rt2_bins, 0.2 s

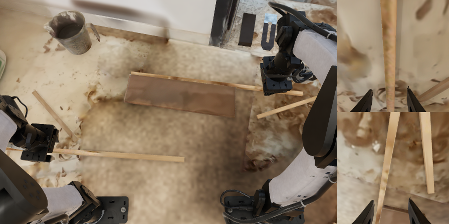R 348 -279 54, 8 -2 -100, -100 -1 -8, 46. L 167 365 17, 2 2 -100, 100 -8 2, 47. Camera -9 -11 704, 39 4 -92, 0 -100 -5

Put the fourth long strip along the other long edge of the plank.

0 121 115 130 127 128 139 126 128 128 126 127 130 128 127
